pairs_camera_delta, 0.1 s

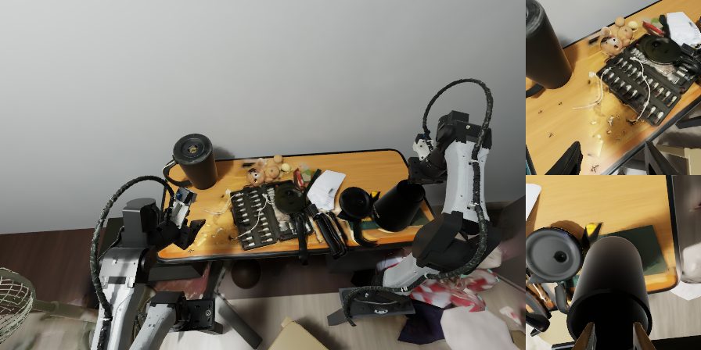R 453 19 807, 6 42 91, 99 7 -10, 31. L -187 118 744, 41 -21 89, 86 42 -29, 52. Camera 923, -3 -54 -84

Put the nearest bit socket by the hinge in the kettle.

R: position x=-10 y=+1 z=-17 rotation rx=+0.7 ry=-0.6 rz=+0.3 grip=-1 | L: rotation rx=-0.1 ry=+0.0 rz=-0.1 grip=+1
